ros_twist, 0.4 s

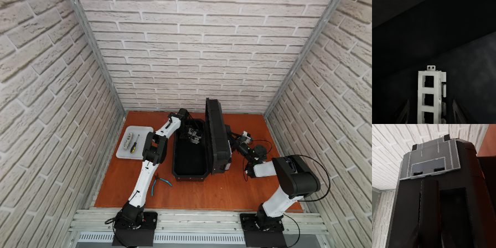R 393 -168 209, 77 62 13, -1 22 -98, 22. L 478 26 37, 1 -52 -85, -92 32 -20, 55. Camera -104 79 884, 64 -1 -77, 1 -100 2

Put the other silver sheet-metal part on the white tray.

right_twist: {linear: {x: 0.000, y: 0.000, z: 0.000}, angular: {x: 0.00, y: 0.00, z: 0.00}}
right_gripper: {position: 0.000}
left_twist: {linear: {x: 0.001, y: 0.000, z: -0.026}, angular: {x: 0.00, y: 0.00, z: 0.00}}
left_gripper: {position: 0.056}
